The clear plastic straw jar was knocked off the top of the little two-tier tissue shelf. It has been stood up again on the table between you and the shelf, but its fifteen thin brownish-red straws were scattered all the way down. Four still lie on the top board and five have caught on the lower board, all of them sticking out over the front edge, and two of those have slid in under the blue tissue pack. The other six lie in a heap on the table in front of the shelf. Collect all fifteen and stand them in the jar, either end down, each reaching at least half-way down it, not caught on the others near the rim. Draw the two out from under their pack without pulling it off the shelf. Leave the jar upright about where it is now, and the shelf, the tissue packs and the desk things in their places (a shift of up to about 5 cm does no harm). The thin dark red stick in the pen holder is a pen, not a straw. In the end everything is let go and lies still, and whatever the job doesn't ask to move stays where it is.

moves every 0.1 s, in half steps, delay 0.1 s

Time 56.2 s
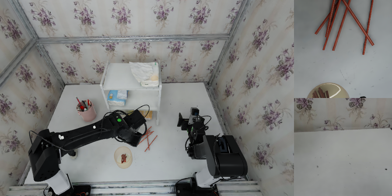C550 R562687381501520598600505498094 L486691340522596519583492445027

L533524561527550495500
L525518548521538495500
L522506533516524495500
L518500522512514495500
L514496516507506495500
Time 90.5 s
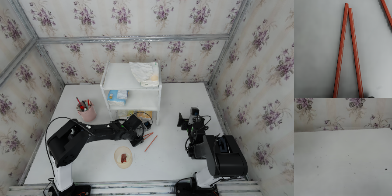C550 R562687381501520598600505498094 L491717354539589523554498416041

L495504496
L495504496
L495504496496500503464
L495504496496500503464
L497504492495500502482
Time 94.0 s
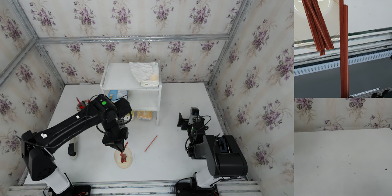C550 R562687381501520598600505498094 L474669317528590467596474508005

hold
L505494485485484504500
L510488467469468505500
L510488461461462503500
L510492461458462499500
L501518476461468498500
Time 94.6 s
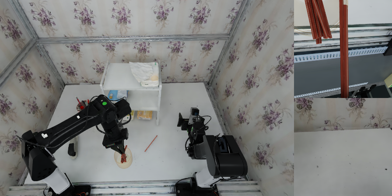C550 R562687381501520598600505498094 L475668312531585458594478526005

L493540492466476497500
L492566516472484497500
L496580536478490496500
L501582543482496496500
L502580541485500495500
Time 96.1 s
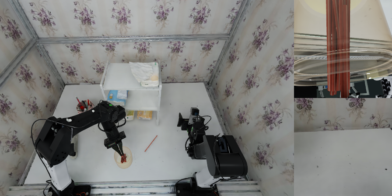C550 R562687381501520598600505498094 L471688318537572442589489544005

L500504500
hold
hold
hold
L496484500503502504523
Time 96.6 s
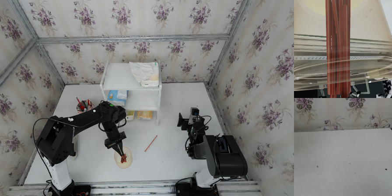C550 R562687381501520598600505498094 L471689318537572441589489543005

L490468502505504507523
L500460518524514505514
L510454534545526504500
L535466551566540501500
L555476560581548502500
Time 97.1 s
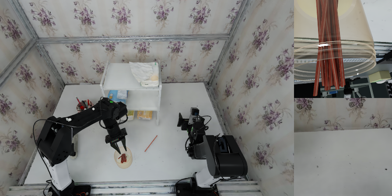C550 R562687381501520598600505498094 L474684323533580449593483534027

L575494575592552499500
L586510589597552497500
L587530594598552495500
L591544596600550496500
L590556589600550496500
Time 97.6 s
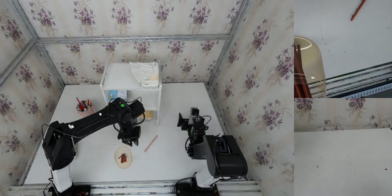C550 R562687381501520598600505498094 L489687333524596486596474488027

L588564584598550495500
L579568570593546497500
L576564564588544494500
L561556552574536494500
L549548544562528492500
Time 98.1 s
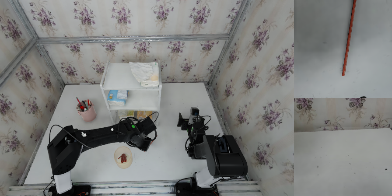C550 R562687381501520598600505498094 L498705337523595519586490449027

L540540542546516492500
L534536539533508492500
L533524536525504490500
L532516531521502490500
L523512525517500493500
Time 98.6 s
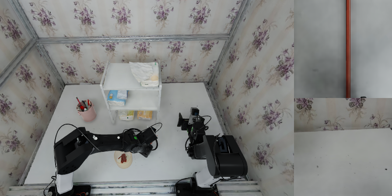C550 R562687381501520598600505498094 L500716339525593529581497441027

L521512521516498495500
L515506519513498495500
L513506515513498497500
L509506513512498499500
L507506512511498501500
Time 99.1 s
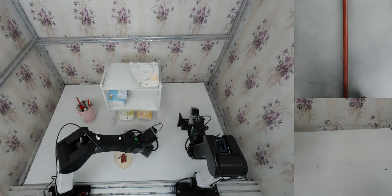C550 R562687381501520598600505498094 L501717341527591531581496441027

L507506512509498500500
L508506511509498500500
L506506510507498499500
L505506509506498501500
L502506505
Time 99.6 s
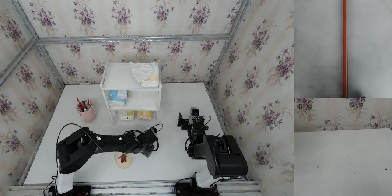C550 R562687381501520598600505498094 L502717342527590534581498442027

L500506504
L499506502
L499506502
L499506502
L497506501
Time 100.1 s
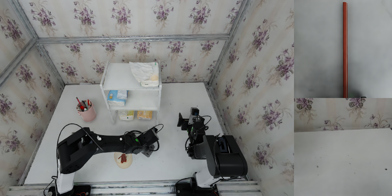C550 R562687381501520598600505498094 L503717342527590535581499442027

L498506499500500500478
L499506497500500500478
L500504496498502499490
L501504494
L499506493
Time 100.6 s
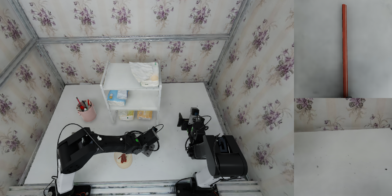C550 R562687381501520598600505498094 L502717343526589538582501442003

L502506492
L469494467481502515500
L437484442466504532500
L447436440453498533500
L464392447447490530500
L475356452445472513500
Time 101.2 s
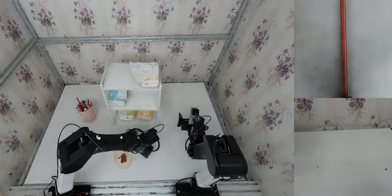C550 R562687381501520598600505498094 L499712337515596522581501441003

L466348452445456502500
L423372426438444503500
L399378406434438503500
L396368400439434497500
L405354404444432491500
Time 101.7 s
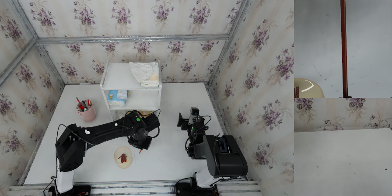C550 R562687381501520598600505498094 L491692329511599493595487470003

L413362415452438490500
L416382421455444491500
L431412437462456495500
L443430448471466495500
L463448462482478496500
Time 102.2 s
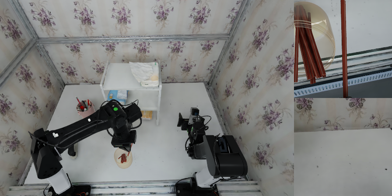C550 R562687381501520598600505498094 L479675319521595476598479505003

L475458470491486496500
L482464478495492496500
L485466481497494496500
L486466484498496495500
L486466484500496496500
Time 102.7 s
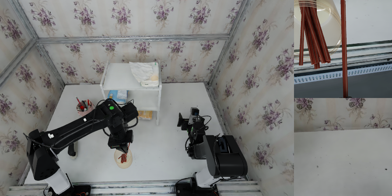C550 R562687381501520598600505498094 L478673317522594472597480510003

L488470488500496496500
L491478491
L496490498
hold
L503500504
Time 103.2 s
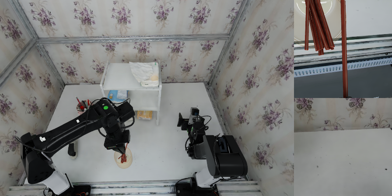C550 R562687381501520598600505498094 L476670315524593473597478512003

L505500504
L505500504
L505500504
L505500504
L504502502
L502504501
L502504501
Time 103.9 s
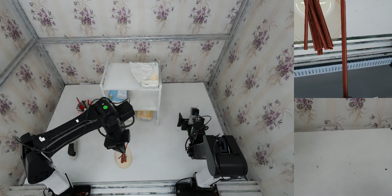C550 R562687381501520598600505498094 L476669315525593473597478512003

L502504501
L502504501
L502504501
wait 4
L500492482483488498500
L501482462463476498500
L500482460453468495500
L497484461449466495500
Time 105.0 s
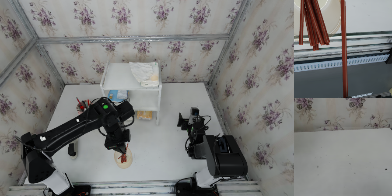C550 R562687381501520598600505498094 L477668313530589466595477522003

L487516476451472496500
L479542488454478498500
L477570506460486500500
L483586525467492499500
L490580529475498497500
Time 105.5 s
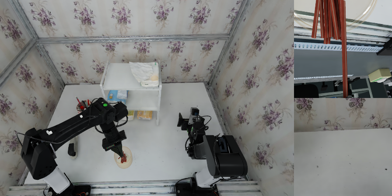C550 R562687381501520598600505498094 L473677314535578449590488542003

L491570527482500496500
L494548517487502494500
L495536511489502495500
L495520502491502496500
L495510496493502496500
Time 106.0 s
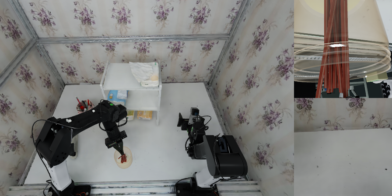C550 R562687381501520598600505498094 L472688320536574443589491544003

L496502489495502497500
L495500487494502499500
L495500488494500499500
L495500487494500499500
L495498488494500499500
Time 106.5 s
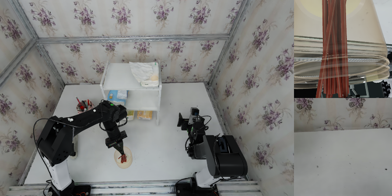C550 R562687381501520598600505498094 L472689319537573442589490544003

L496496494
L497496496
L497496496
L497498496
L497498496
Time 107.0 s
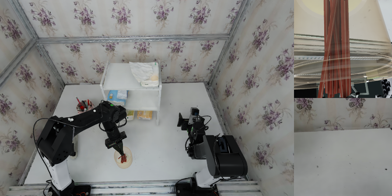C550 R562687381501520598600505498094 L472688319537572441589490544003

hold
hold
hold
hold
L491484500503504504527
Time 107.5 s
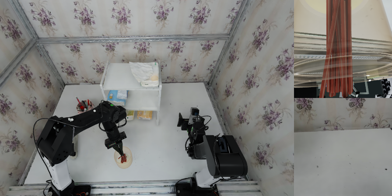C550 R562687381501520598600505498094 L472688318537572441589491544003

L485470499505508507527
L475458510526520506515
L469452523548532501500
L452452525570544499500
L437456525582552500500
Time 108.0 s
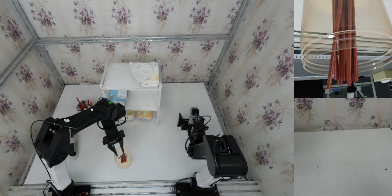C550 R562687381501520598600505498094 L467683320531580448593486534029

L422464526589558501500
L416478526589560504500
L415486532590562507500
L420486541593564506500
L423482543594562504500
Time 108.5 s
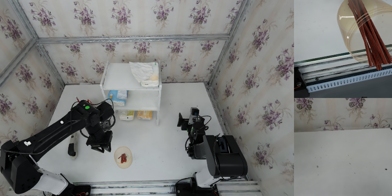C550 R562687381501520598600505498094 L451676319520597483597479491029

L425478543595562502500
L431476540588552503500
L438474541581544502500
L455478542565532503500
L467482540555522502500
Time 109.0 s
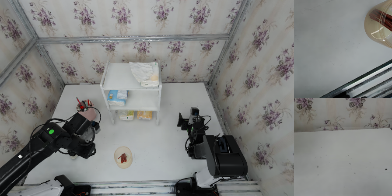C550 R562687381501520598600505498094 L436674318521596520589489455029

L485482539539514502500
L498484539529508501500
L506482538522504500500
L508484538521502499500
L507484535519500498500
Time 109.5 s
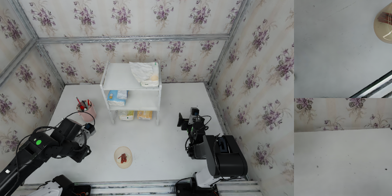C550 R562687381501520598600505498094 L433674319522593528586495449029

L507484535519500498500
L507486530516500499500
L506488523513498497500
L505492513508498497500
L504494506
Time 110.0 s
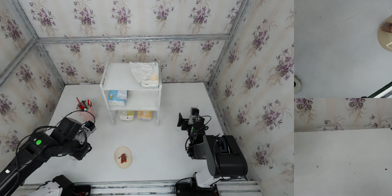C550 R562687381501520598600505498094 L433672323522591535586498449029

L502498501
hold
hold
hold
hold
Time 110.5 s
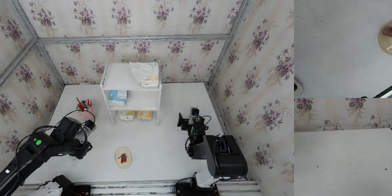C550 R562687381501520598600505498094 L434672323523591536586499449029

hold
hold
hold
hold
hold
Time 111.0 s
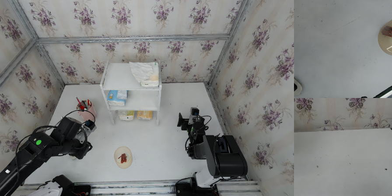C550 R562687381501520598600505498094 L434672323523591536586499449029

hold
hold
hold
hold
hold
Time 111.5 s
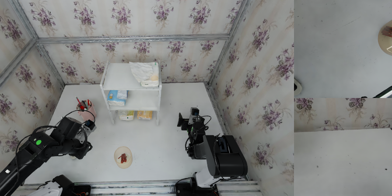C550 R562687381501520598600505498094 L434672323523591536586498449029

done
